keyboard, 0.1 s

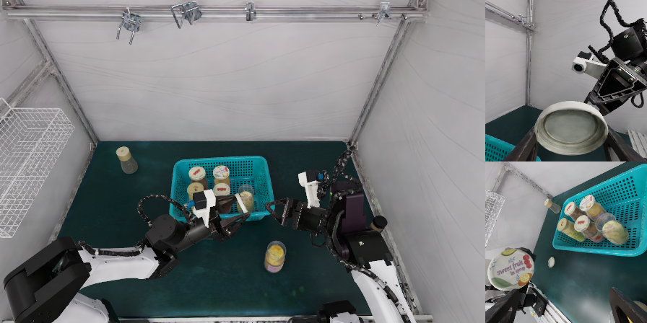R 99 611 365, -73 42 54, 63 72 30, 87. L 1 598 363, 88 -27 39, 38 -10 -92, 58. Camera 895, 1 76 65, 100 -1 0

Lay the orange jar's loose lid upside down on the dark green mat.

R> f9 s4 i1 q1 l4 L> a12 f5 w2 k3 q2 j2 x15
